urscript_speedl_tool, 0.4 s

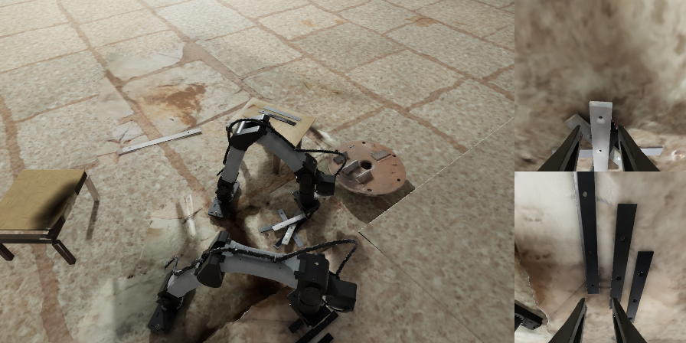R 133 951 356, 1 100 -2, 60 -2 -80, 32. L 191 1079 811, 7 100 -2, 44 -5 -90, 43. Camera 1112, 0 72 69, 100 0 0

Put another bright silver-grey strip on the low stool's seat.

speedl(in_tool([0.002, -0.001, -0.027, -0.08, 0.05, 0.00]), a=5) # right
rq_move(165) # right
speedl(in_tool([0.001, 0.000, 0.007, 0.00, 0.00, 0.00]), a=5) # left
rq_move(136) # left
